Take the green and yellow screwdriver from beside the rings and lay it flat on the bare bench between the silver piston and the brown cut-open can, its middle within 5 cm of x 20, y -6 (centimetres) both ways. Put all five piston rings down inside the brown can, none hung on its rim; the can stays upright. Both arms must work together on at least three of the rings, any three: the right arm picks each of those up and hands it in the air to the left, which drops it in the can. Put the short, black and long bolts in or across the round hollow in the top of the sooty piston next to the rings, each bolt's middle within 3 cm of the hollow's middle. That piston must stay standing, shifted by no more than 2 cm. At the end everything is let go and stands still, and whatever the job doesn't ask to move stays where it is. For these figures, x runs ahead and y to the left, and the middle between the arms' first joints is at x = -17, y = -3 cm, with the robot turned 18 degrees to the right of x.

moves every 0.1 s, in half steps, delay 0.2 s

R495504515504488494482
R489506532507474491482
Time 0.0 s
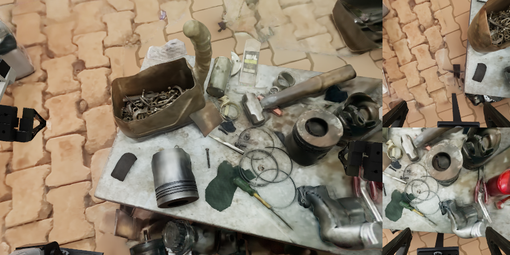C563 R586622291509588547599496488093 L405622314504588547599504485093

R463542553503450486473
R436570571498426484482
R411604580490410485473
R405614585488404485482
R403618586488400485473
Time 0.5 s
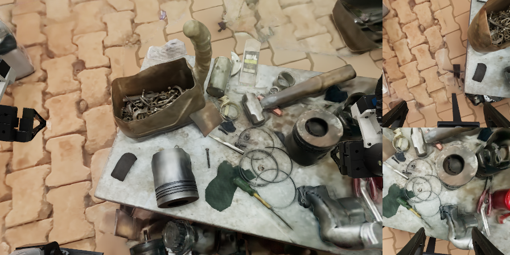C563 R578633299501589545598491518051 L405622314504588547599504485093

R401616582488400485482
R404616577487398488490
R403618571485398489500
R404620568483398490500
R404612573486400491500
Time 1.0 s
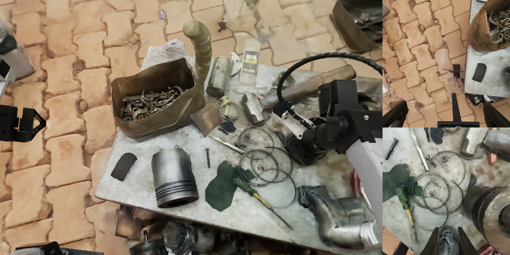C563 R557663314485596522564493577024 L405622314504588547599504485093

R411602574491416495500
R421598566493434499500
R448568538494458500500
R471540514494476502500
R487510499497486503500
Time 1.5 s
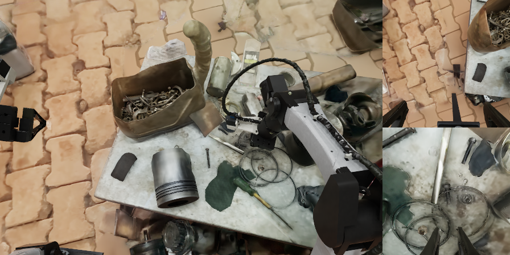C563 R543685326483598507526497597024 L405622314504588547599504485093

R490496497497492503500
R490496496495494504500
R489496494495494504500
R490500491494496502500
R491502488493496503500
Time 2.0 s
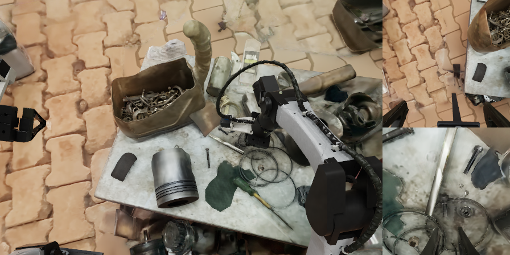C563 R542685327483598508523496597024 L405622314504588547599504485093

R491502488493496503500
R492502490494496502500
R494504491
R498502494
hold
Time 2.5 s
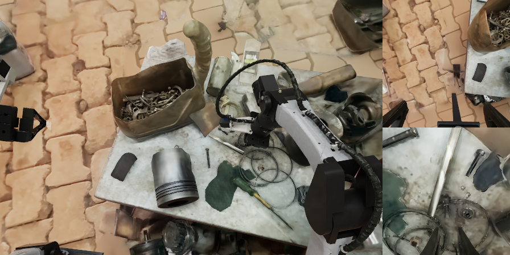C563 R541685326481598506521498598024 L405622314504588547599504485093

hold
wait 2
R502504510504502500500
R504508520507504501500
R504526520506504500500
R507546517
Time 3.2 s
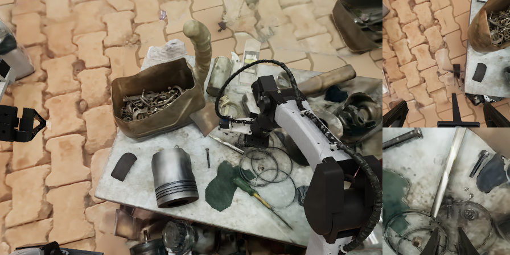C563 R541685326481598505521499598024 L405622314504588547599504485093

R507550508502504499500
R509550501
R507540501
R506534504
R508530499500504500500
